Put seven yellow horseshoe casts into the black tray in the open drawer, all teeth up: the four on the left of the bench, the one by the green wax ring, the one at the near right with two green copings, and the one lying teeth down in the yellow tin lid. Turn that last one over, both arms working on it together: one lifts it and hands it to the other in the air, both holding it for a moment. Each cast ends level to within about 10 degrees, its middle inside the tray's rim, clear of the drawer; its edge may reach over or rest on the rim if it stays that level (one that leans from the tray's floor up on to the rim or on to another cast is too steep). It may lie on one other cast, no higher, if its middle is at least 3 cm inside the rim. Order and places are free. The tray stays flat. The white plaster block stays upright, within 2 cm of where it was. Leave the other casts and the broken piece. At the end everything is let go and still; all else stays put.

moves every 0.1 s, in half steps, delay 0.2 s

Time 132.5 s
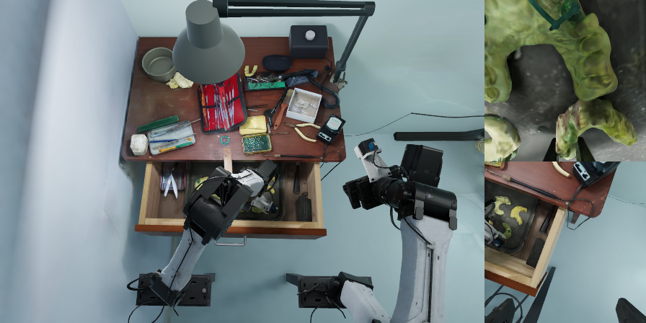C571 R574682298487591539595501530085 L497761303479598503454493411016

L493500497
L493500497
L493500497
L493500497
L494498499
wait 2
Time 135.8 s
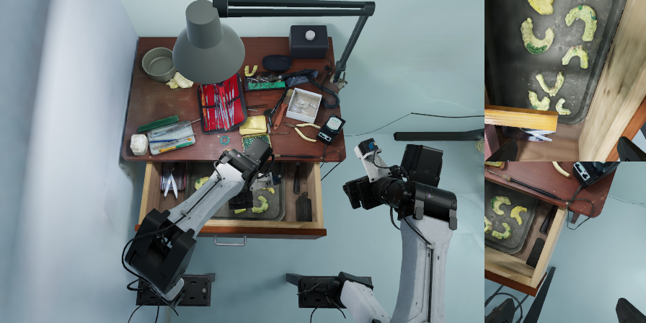C571 R574682298487591539595501530085 L496713299494600505513505401084

L510484496500494493500
L510484496500494493500
L510484496500496493500
L511484498502494492500
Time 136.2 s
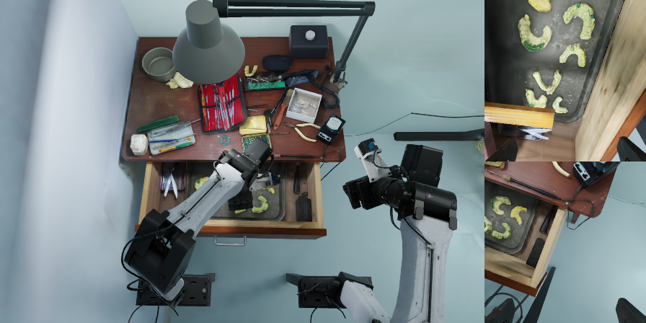C571 R574682298487591539595501530085 L495713298493600504514505401084

L511484498502496492500
L511484498502496492500
L511484498502496492500
L511484498503496493500
L509484499503496493500
L509486499503496493500
L509488499501496494500
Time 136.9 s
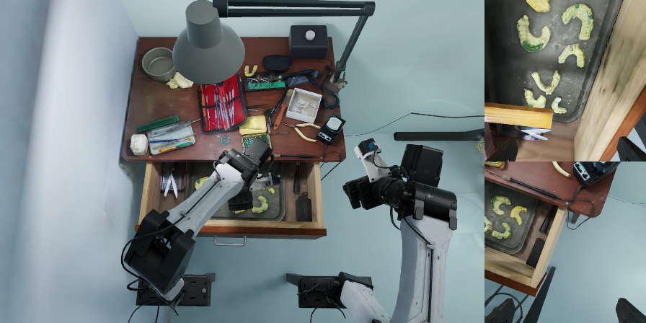C571 R574682298487591539595501530085 L496713298494600504515504401084

L509488499501496494500
L509488499501496494500
L509488499501496494500
L507488500501496494500
L507488500501498494500
L507488500
L507488500
L507488500
L507488500
L506488501
L506490501
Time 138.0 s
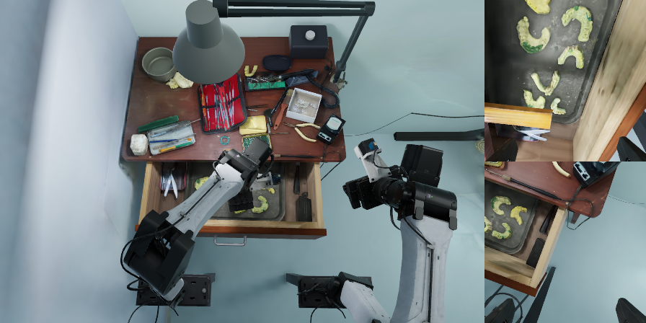C571 R574682298487591539595501530085 L496712298495600503515504401084

L504492502
L504496502
L504496502
L502496503
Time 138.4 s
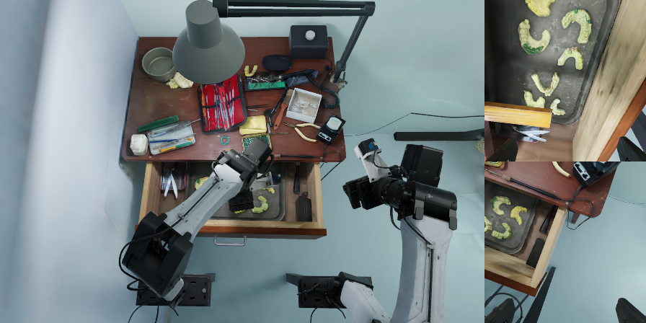C571 R574682298487591539595501530085 L496712298496600503516504401084

L502496503
L504496502
L502496503
L502496503
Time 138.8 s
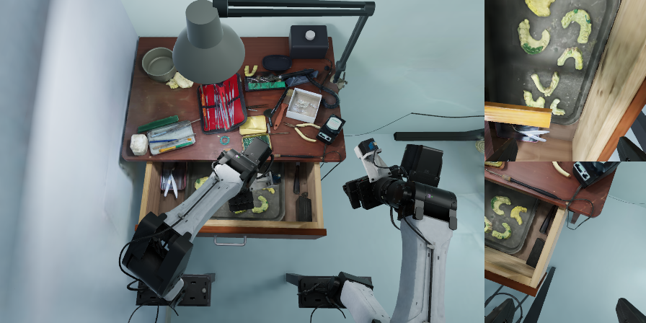C571 R574682298487591539595501530085 L496712298496600503516504401084

L502496503
L504496502
L502496503
L502496503
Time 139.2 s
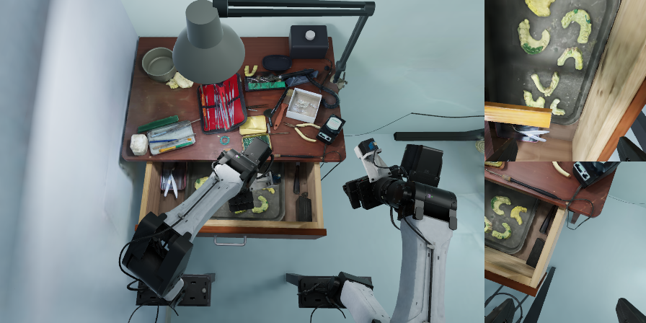C571 R574682298487591539595501530085 L496712298496600503516504401084

L502496503
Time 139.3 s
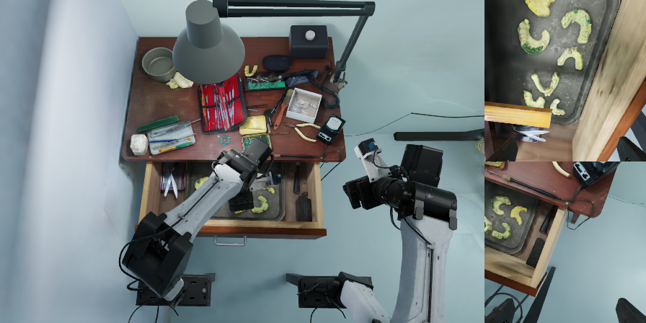C571 R574682298487591539595501530085 L496712298496600503516504401084

done
